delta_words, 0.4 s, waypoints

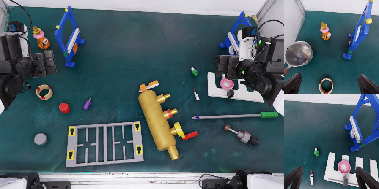R 315 555 402, -7 66 75, 100 4 5, 93. L -309 547 386, -15 63 76, 99 5 15, 92. Camera 724, 4 90 44, 100 -5 0

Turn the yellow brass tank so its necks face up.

R right 15 up 35 near 76 tipnear 19 cw 1 tipright 3 L right 8 up 28 near 66 tipnear 20 cw 5 tipright 3
